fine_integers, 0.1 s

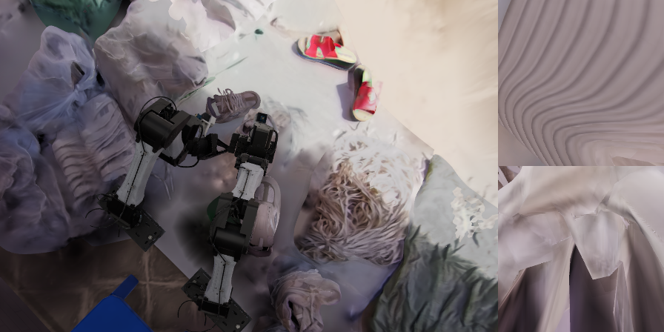R 425 90 206, 30 40 -86, 53 -82 -19, 95. L 366 147 120, 60 -55 -57, 45 -35 82, 0. Camera 178 -137 1647, 13 12 -98, 70 -72 0
42485,9034,20622,-26631,-7167,-5898,9460,36567,14674,11957,20094,9386,4384,0

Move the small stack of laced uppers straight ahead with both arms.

42910,9191,20572,-26690,-7040,-6090,9460,36940,14647,11555,20119,9635,4661,0
